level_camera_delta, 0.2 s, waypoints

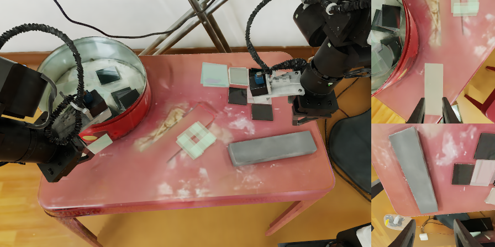R 243 453 288, 0 100 1, 5 -1 100, 51. L -175 461 195, 34 90 29, 66 -1 -75, 22. Camera 582, 3 87 49, 100 -3 0

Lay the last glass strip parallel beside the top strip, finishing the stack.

R528482496499518501501 L526496515501496499495
